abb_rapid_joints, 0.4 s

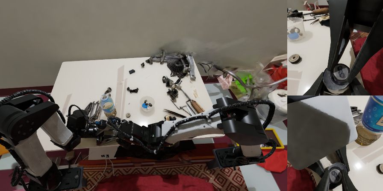R joints 79 123 78 4 18 14, 158 135 57, 44 64 -63, 83 -56 1, 20. L joints -29 111 13 63 59 31, 165 142 25, -5 -95 -29, -100 5 1, 39. Camera -77 43 691, 55 -7 -83, -12 -99 0
T_ROB_R: MoveAbsJ [78.9,123.3,77.8,4.1,17.9,14.3], vmax, fine, tool0;
T_ROB_R: g_MoveTo 19.9;
T_ROB_L: MoveAbsJ [-29.3,111.1,12.8,63.1,59.2,30.5], vmax, fine, tool0;
T_ROB_L: g_MoveTo 39.3;

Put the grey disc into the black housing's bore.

T_ROB_R: MoveAbsJ [79.0,123.3,78.2,3.5,18.6,15.0], vmax, fine, tool0;
T_ROB_R: g_MoveTo 14.1;
T_ROB_L: g_MoveTo 33.9;
